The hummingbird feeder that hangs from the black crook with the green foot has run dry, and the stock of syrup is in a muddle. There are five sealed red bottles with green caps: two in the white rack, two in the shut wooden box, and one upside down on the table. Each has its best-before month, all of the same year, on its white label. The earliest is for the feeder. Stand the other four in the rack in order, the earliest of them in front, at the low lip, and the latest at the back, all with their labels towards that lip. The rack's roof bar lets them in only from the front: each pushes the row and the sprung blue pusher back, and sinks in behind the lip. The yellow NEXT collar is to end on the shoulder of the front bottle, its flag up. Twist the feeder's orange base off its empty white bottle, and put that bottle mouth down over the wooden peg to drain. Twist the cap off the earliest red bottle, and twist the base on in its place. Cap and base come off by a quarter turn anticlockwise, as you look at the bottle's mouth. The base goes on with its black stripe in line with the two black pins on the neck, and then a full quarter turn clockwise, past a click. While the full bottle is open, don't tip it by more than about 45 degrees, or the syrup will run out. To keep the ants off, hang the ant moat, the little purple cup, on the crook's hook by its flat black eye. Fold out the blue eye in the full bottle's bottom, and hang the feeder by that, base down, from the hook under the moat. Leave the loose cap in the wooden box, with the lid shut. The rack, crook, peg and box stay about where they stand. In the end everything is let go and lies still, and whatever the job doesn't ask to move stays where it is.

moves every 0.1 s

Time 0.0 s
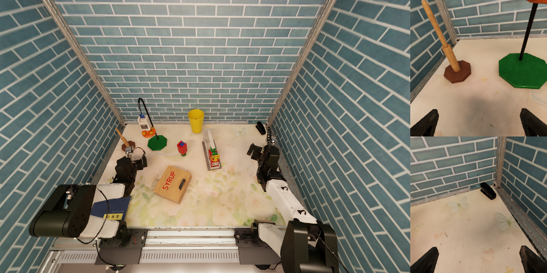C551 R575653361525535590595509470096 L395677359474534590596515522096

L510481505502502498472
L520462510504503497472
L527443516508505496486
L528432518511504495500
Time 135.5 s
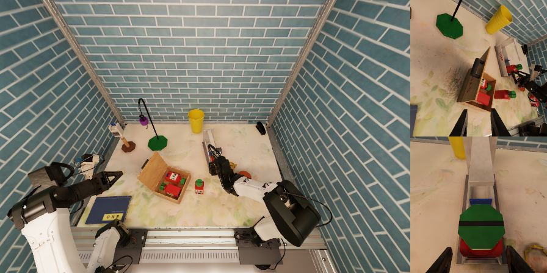C551 R514679352482555582598503520064 L413635311542556571581441498026

R516487457495502495500
R504482460492496493500
R490474466490490491500
R478480473486485487500
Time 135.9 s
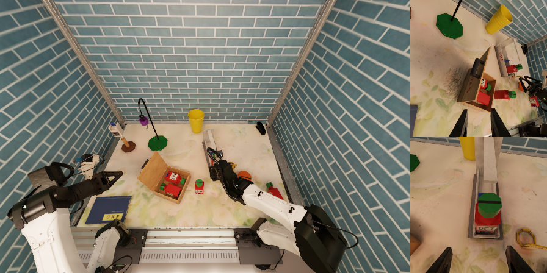C551 R514670341479556580597501525064 L413635311542556571581441498026

R471486477484482485500
R471497475483480483500
R471505474482479482500
R471508473482478482500
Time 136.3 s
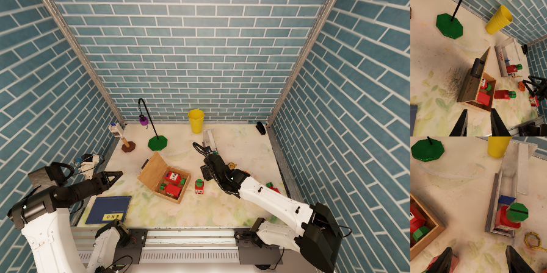C551 R502660335471568568590495543064 L413635311542556571581441498026

R470506474483478483500
R469506474484478484491
R469508473484478484491
R470511473484478484495
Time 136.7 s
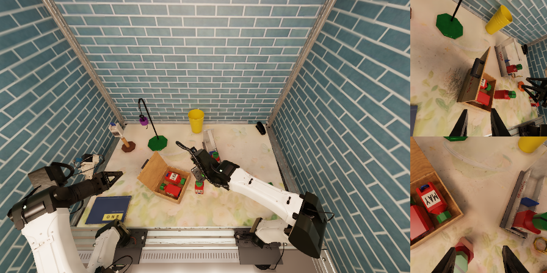C551 R490658329468579553578491562056 L413635311542556571581441498026

R470513473484478484500
R470516473484478484500
R471518473484478484500
R471521473484477484500
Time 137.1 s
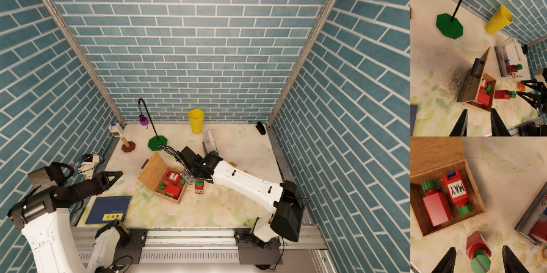C551 R479659323469588536563490577056 L413635311542556571581441498026

R472523473483477484500
R474525474484478485500
R478526475485480486500
R485525477487483488500
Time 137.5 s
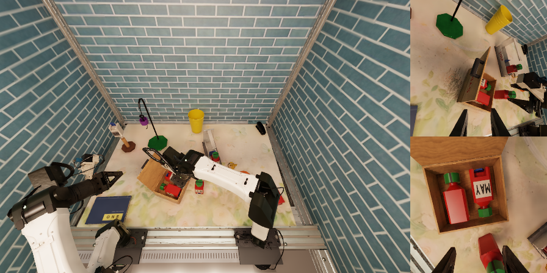C551 R470663318474594522548493587056 L413635311542556571581441498026

R489523482489487490500
R492521486491490491500
R493520490492491492500
R493519491493492493500
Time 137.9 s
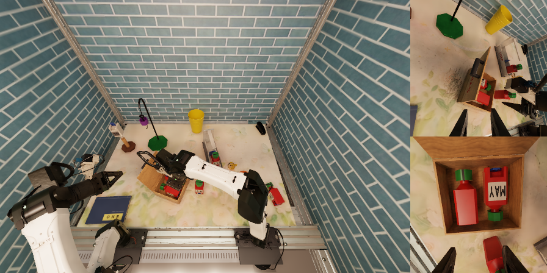C551 R466667315478597514539495592056 L413635311542556571581441498026

R495518491493493494500
R495517491494494495500
R495517492494494495500
R494517492494494495500
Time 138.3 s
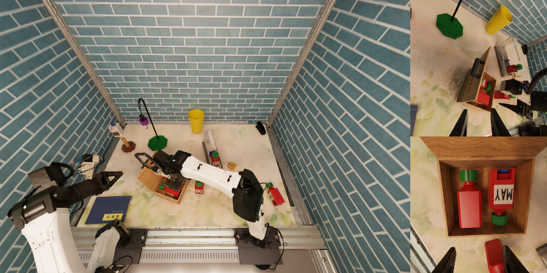C551 R464669314480597511535496594056 L413635311542556571581441498026

R496516493494495495500
R499514493494496495500
R501512494495497496500
R501511494495497496500
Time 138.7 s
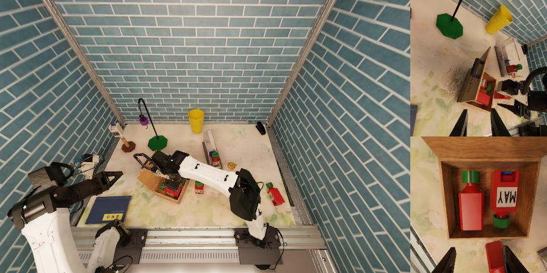C551 R463670314481598510534497594056 L413635311542556571581441498026

R501511494495497496500
R501511494495497496500
R501510495496498497500
R501507496497498498500
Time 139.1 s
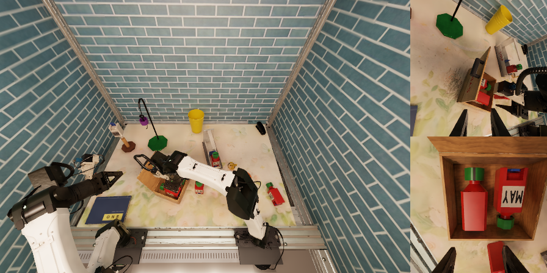C551 R463672313483598507532499595056 L413635311542556571581441498026

R501503498
hold
hold
hold
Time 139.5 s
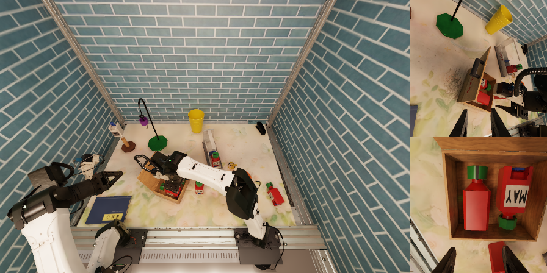C551 R463673312483598505531500595056 L413635311542556571581441498026

hold
R497511500501502501500
R493521499501503502500
R491530499501504502500
R489533499501504502500
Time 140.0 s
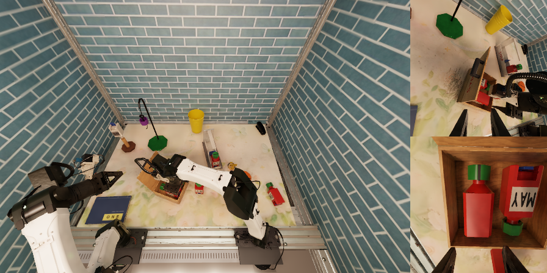C551 R463677312483598505531500595056 L413635311542556571581441498026

R488530501502504503500
R490527503502503503500
R492523504502503502500
R492520505502502502500
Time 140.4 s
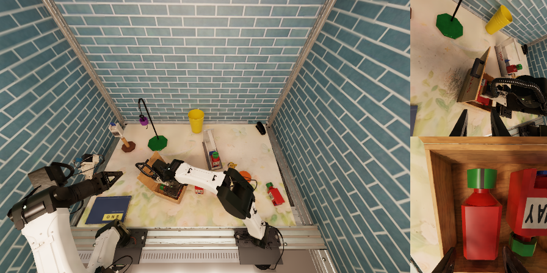C551 R460685311482598505532501595056 L413635311542556571581441498026

R494518504501502502500
R497514503
R498512502
R498512502
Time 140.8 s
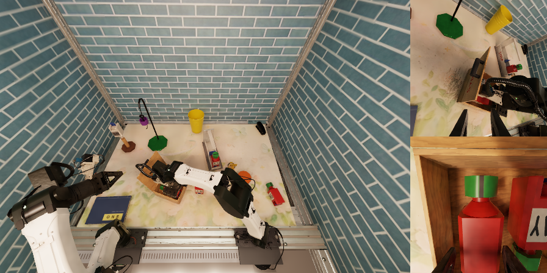C551 R458689312480598506532500595056 L413635311542556571581441498026

R499514501
R500516501
R500516501
R500512501
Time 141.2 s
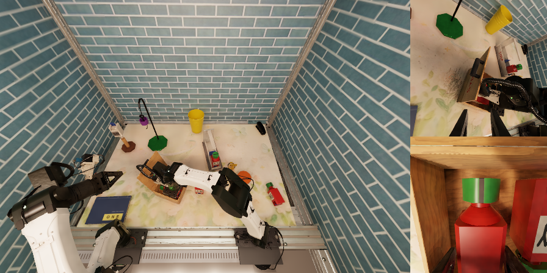C551 R458692313480598506532500595056 L413635311542556571581441498026

R500508501
R501506500
R501506500
R502506500
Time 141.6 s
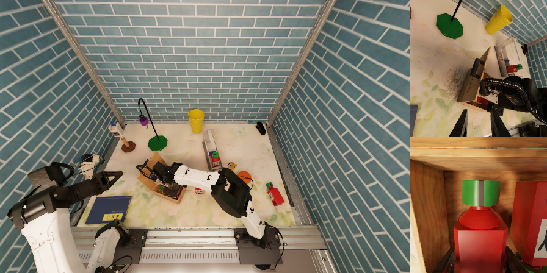C551 R458692313480598506532500595056 L413635311542556571581441498026

R502505500
R502505500
R501502500
hold
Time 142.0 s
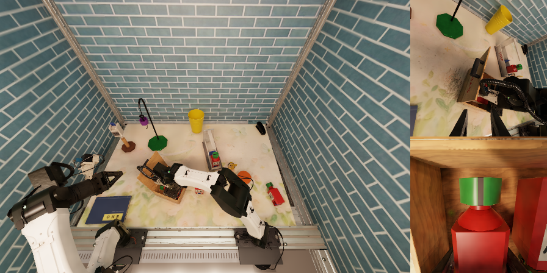C551 R458694313480598506534501594056 L413635311542556571581441498026

hold
R500500501501500499481
R500500501501500499481
R500500500501500499490
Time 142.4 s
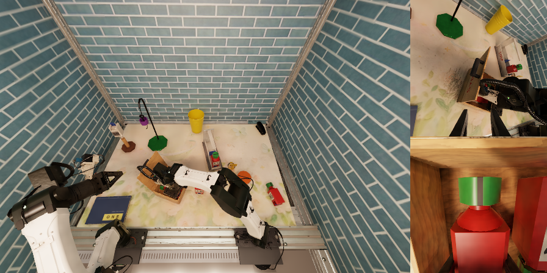C551 R458694313480598506534501594046 L413635311542556571581441498026

R500500500500500500491
R500500500500500500491
R500500500500500500491
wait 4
R500483499
R501467499
R501455499
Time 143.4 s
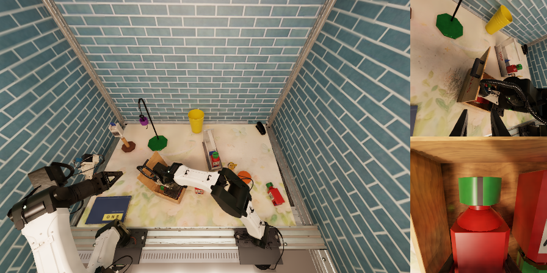C551 R459691312483598505534501594046 L413635311542556571581441498026

R498447501
R502443502
R507440502501501502490
R512434501
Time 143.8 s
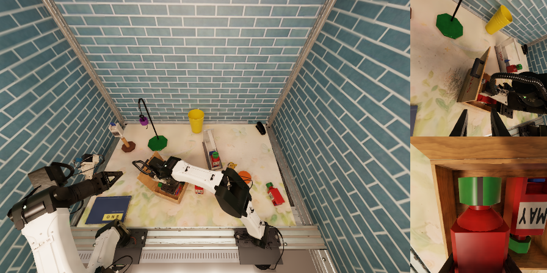C551 R458681312484599505534501594046 L413635311542556571581441498026

R515428500
R520423505503500507490
R524420509504500511490
R535426519506500515490
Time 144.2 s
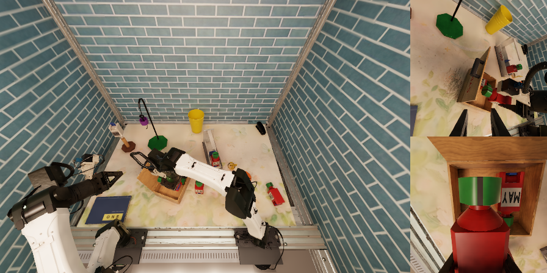C551 R462665314481598506535501594046 L413635311542556571581441498026

R541432527508500518490
R541444528509499519490
R535454526510498519490
R527460524510496520490
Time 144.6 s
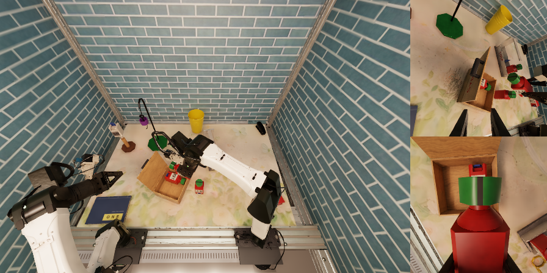C551 R478653323470595513540500592046 L413635311542556571581441498026

R513468517509496517490
R513468517509495518490
R517467519511496519490
R524465522511496521490
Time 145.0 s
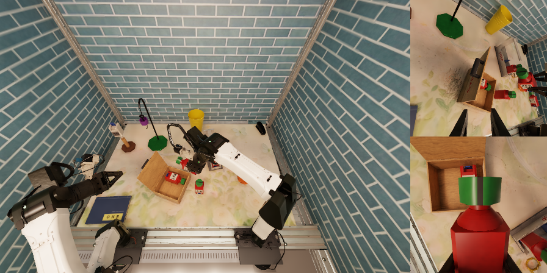C551 R486651328461591515540501592046 L413635311542556571581441498026

R518465519511497518490
R516465520513496519490
R517469519513495520490
R525472521513495521490
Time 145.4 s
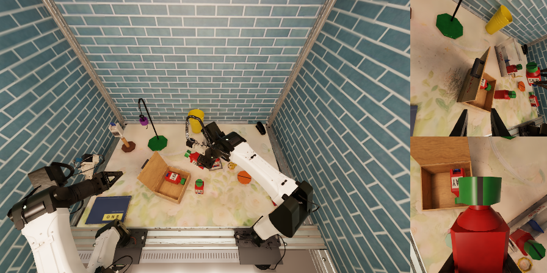C551 R495648334452585520542502591046 L413635311542556571581441498026

R518470519513496518490
R516470519515495518490
R515472519516494519490
R523475522516494521490
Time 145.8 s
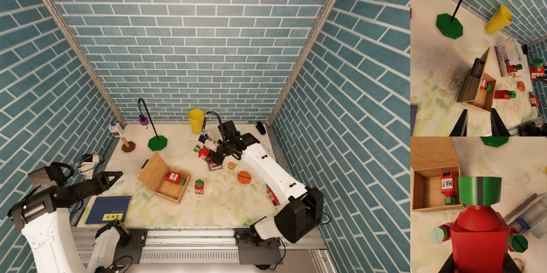C551 R505649340443578525544503590046 L413635311542556571581441498026

R518474519515496517490
R515475519516494517490
R514478518517493518490
R521483520517494519490
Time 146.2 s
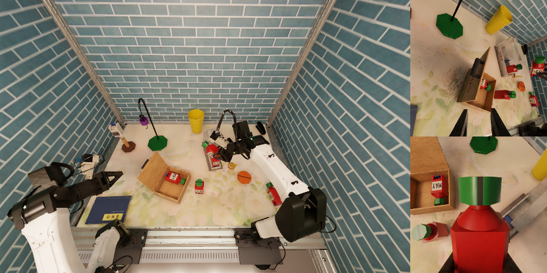C551 R514651347435570529545505589046 L413635311542556571581441498026

R519482518516496516490
R516481518517495516490
R516483520518494516490
R522490522517495517490
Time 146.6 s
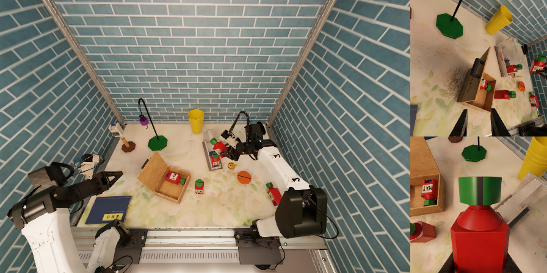C551 R523653353429560536547504588046 L413635311542556571581441498026

R518491519515495514490
R517494518515495514490
R517493518516494514490
R522497520516495515490
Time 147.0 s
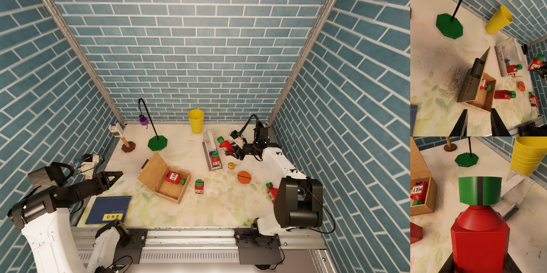C551 R531658359424551540549505587046 L413635311542556571581441498026

R518494516515496512490
R517495514515496512490
R518495515516495513490
R522500518517495514490
